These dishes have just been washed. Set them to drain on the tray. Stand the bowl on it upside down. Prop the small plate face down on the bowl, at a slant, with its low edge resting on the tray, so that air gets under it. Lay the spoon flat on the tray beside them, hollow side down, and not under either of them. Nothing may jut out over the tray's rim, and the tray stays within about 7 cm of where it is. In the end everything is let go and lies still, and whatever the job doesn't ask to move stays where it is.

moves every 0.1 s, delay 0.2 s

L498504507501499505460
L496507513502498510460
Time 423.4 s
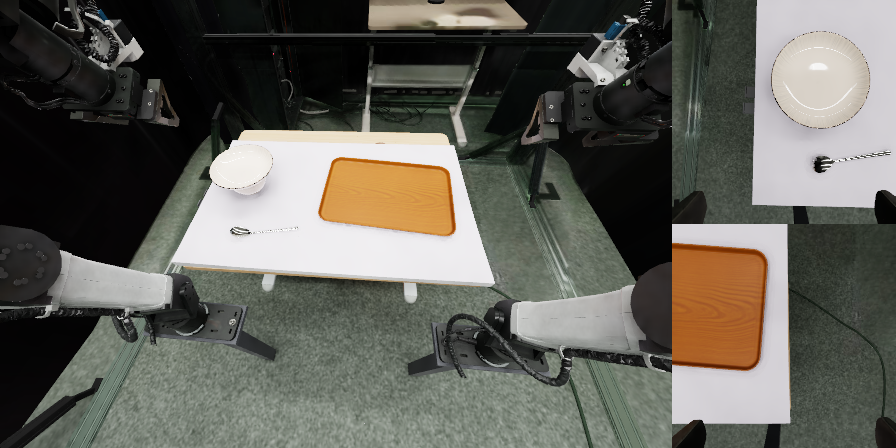C555 R590563338503590544600501493094 L414562351503587549600501491094

L506522522500501517460
L515532528500504522480
L529544531498507528490
L535550533499508532500
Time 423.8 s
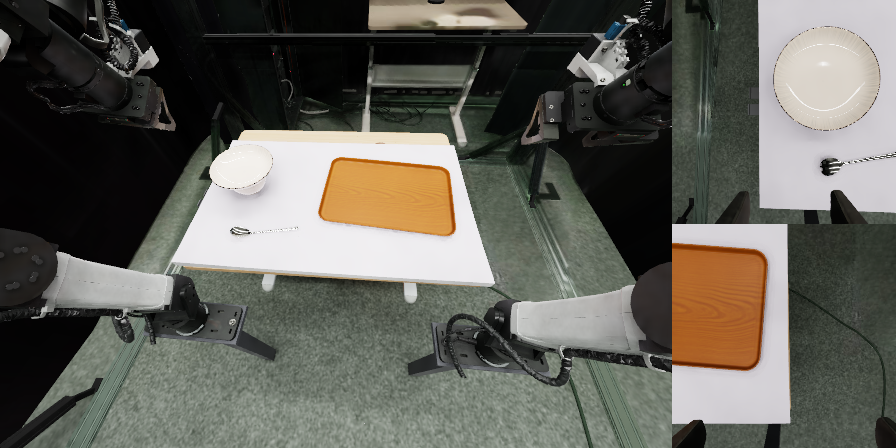C555 R590563338503590544600501493094 L418569354496588547598513484035

L539552531501509536500
L540553529503510538500
L534549525504509538500
L529545523504509536500
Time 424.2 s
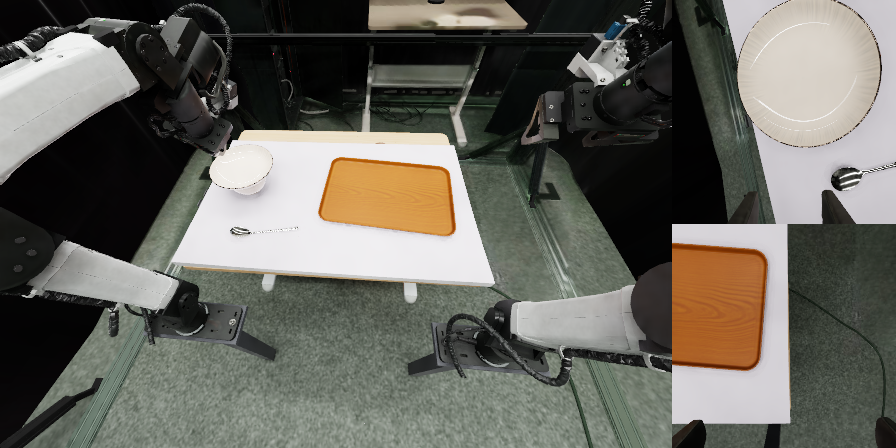C555 R590563338503590544600501493094 L436590360476588542583541463035

L519537518504507530500
L513531513503506525500
L506522506502504518500
L502517501500503513500
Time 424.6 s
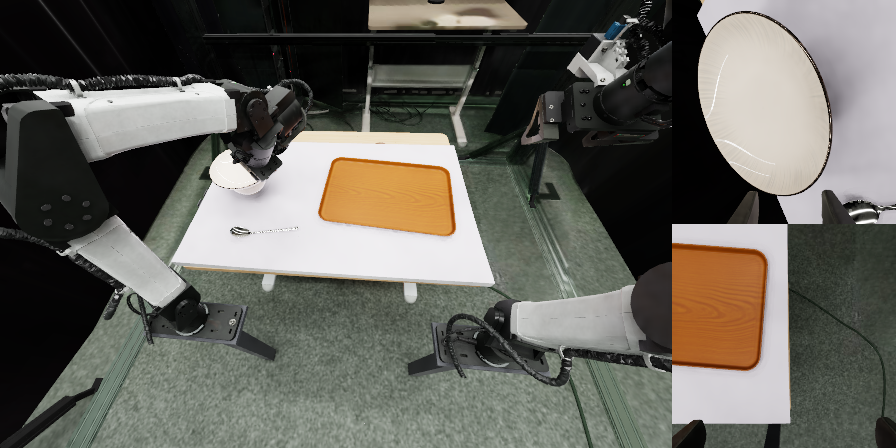C555 R590563338503590544600501493094 L447606365456578544561562451035

L498509500500501509500
L496503500500500507500
L495500500501500506500
L495499500501500505500
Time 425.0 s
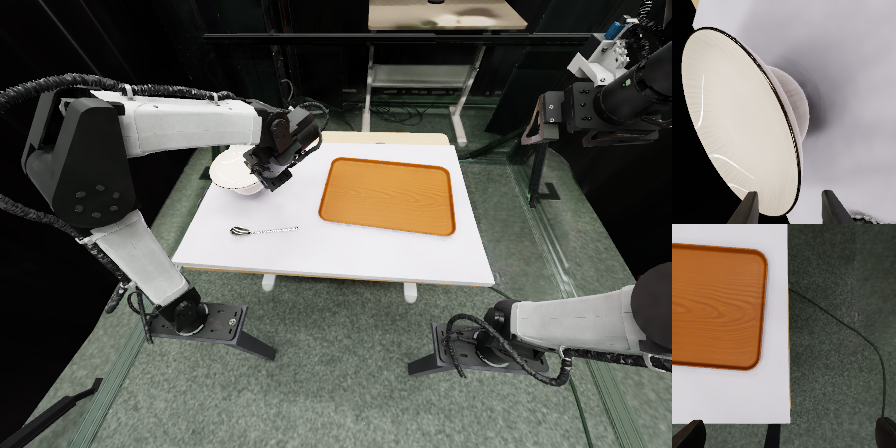C555 R590563338503590544600501493094 L448611365453576545555565448035

L495499500501500505500
L495499500501500505500
L496500499500500505500
L496501499500500504500
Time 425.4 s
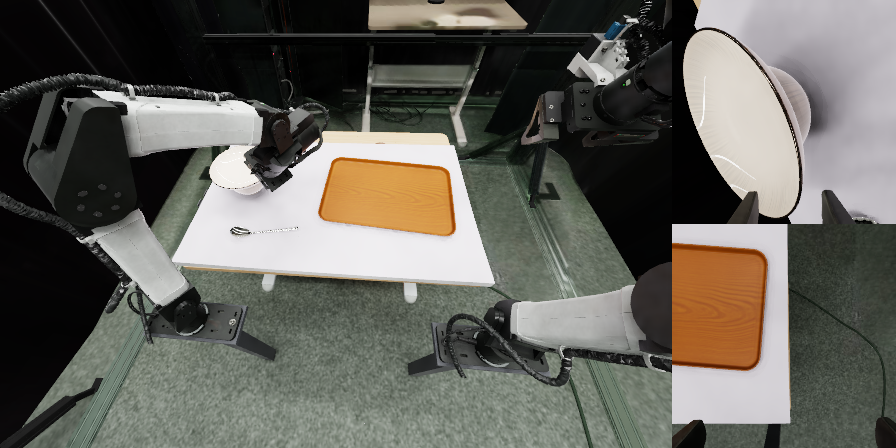C555 R590563338503590544600501493094 L448610365452575546555567449035

L497502499
L498501499
hold
hold
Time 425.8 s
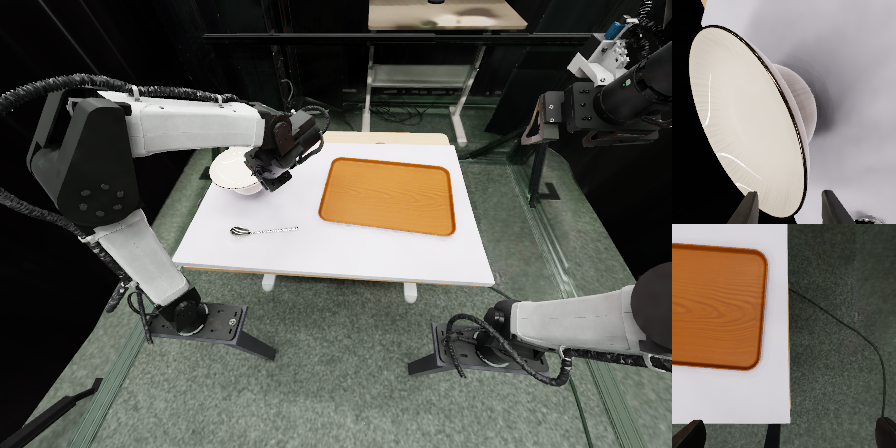C555 R590563338503590544600501493094 L447610365449573546552569450035

hold
L501504503500500499500
L502507506501501498500
L500511507
L499513508
L497513509
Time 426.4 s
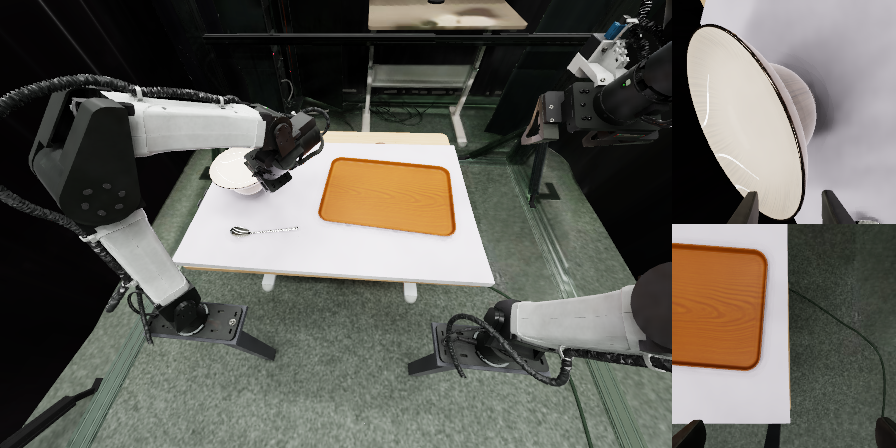C555 R590563338503590544600501493094 L447612365449573546552569449035

L495512510
L492510507500500499500
L493509505499499500500
L496506503
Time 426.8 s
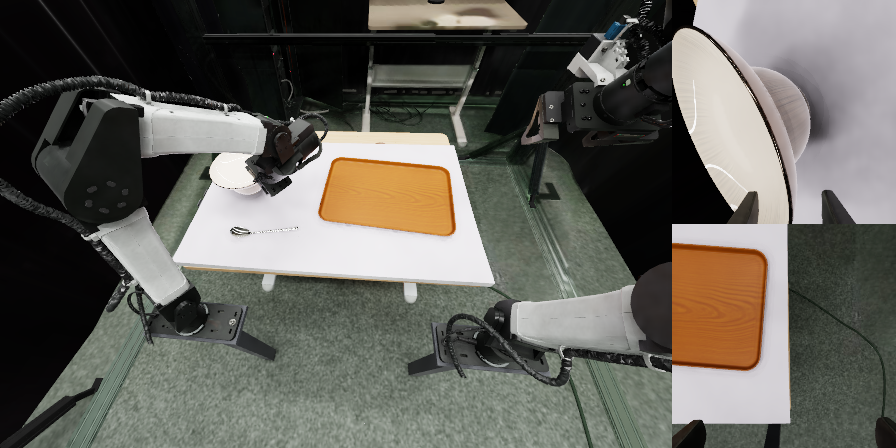C555 R590563338503590544600501493094 L446616367449572547552569449035

L498503503
L498501503
L498500503
L498500503
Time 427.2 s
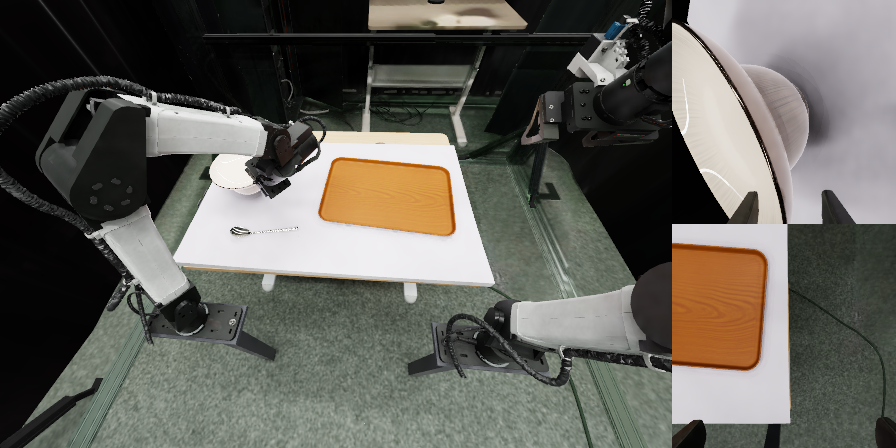C555 R590563338503590544600501493094 L445618367448572546552569449035

L498500503
L498500502
hold
hold
hold
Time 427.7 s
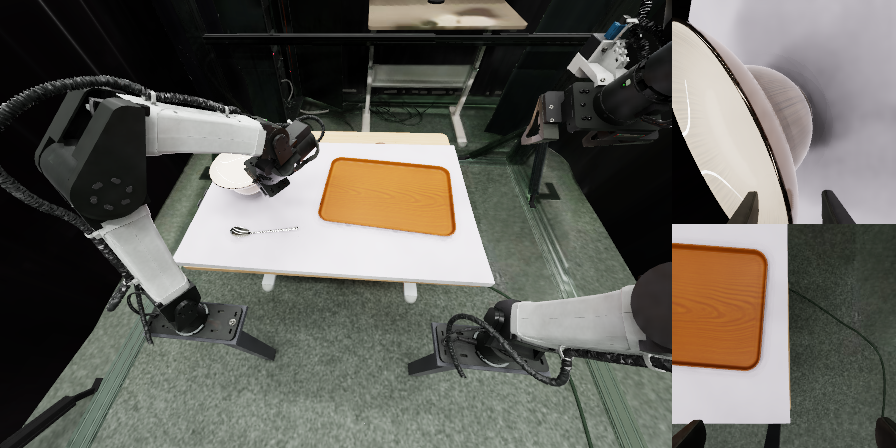C555 R590563338503590544600501493094 L444618367448572546552569449035

hold
L501500500500500499464
L501500500500500499464
L501500500500500499486
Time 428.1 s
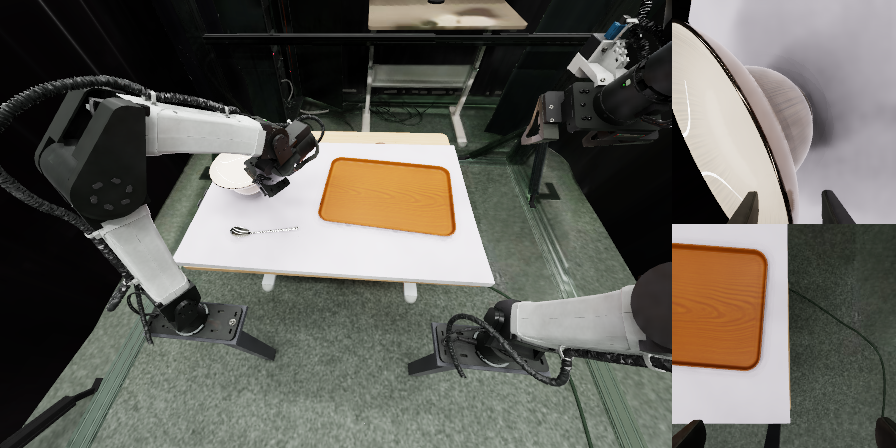C555 R590563338503590544600501493094 L444618367448572546552569449013

L501499500500500499494
L501499500500500499494
L501499500500500499494
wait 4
L498484501500502503494
L496469502499505506494
L512454517500514504494
L528441532501521501494
